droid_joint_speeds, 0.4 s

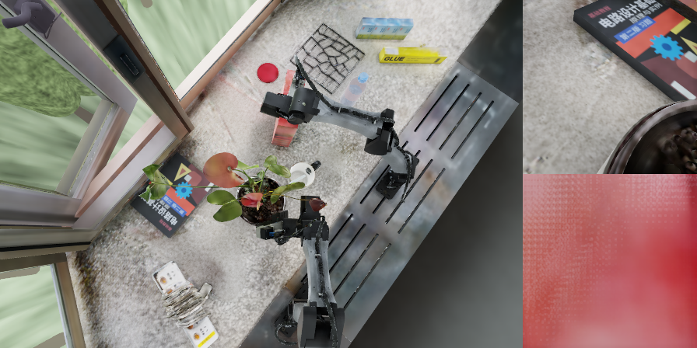R joints 23 131 136 -86 33 82, 464 -210 192, 33 -45 -83, -87 -49 -8, 67. L joints -53 92 60 -54 -62 -99, 287 176 160, 73 50 -46, 64 -74 21, 8. Camera 273 191 1168, 11 -15 -98, -78 -63 0

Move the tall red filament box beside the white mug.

[0.00, 0.01, 0.02, -0.02, 0.01, 0.02, 0.71, 0.00, -0.01, -0.02, 0.03, -0.01, 0.00, 1.00]
